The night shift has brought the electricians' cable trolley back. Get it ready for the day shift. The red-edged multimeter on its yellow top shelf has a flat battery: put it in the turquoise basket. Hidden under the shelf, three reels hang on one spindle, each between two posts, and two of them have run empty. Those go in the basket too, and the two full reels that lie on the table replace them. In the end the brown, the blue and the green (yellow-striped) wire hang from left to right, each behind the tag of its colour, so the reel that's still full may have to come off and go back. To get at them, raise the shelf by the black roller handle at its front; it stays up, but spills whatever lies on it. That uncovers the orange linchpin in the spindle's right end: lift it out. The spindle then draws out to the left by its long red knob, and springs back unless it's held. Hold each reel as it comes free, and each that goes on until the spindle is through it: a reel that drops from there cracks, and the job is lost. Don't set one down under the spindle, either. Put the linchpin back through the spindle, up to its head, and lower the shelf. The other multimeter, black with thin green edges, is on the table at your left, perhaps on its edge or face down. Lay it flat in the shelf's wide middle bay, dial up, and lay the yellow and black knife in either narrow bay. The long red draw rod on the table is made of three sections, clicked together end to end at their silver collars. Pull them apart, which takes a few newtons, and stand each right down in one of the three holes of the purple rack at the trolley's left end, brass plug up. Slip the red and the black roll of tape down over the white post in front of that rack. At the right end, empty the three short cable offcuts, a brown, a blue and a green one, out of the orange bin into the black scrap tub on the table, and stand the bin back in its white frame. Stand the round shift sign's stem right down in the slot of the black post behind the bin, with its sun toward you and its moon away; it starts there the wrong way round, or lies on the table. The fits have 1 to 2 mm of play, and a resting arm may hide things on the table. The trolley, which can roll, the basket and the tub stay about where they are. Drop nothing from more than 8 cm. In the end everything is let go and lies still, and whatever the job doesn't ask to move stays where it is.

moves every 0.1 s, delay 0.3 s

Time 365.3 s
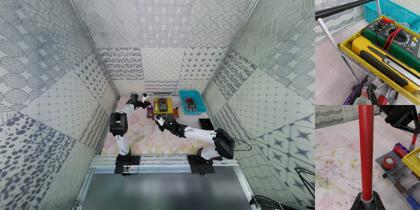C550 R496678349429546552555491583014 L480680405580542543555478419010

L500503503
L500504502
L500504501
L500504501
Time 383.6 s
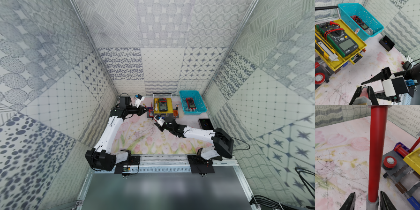C550 R495679349429547552555491583033 L481640357582542539556456430010

R499498501 L501499497498502499491
R500498501 L502502496497502499491
L502503497497502498491
L502502497498502498491
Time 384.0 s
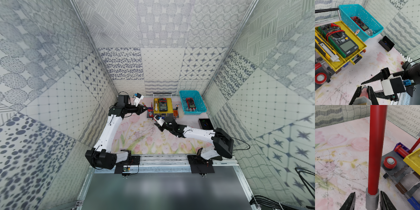C550 R495678349429546552555491583033 L480638357582543539556456430010

L502502498498502498491
L502502498
L501503499
L501502499
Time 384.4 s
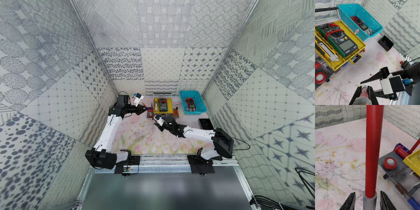C550 R495678349428546552555491583033 L480638357582542538555455430010

L500502499
L500502500
L500503500
L500502500
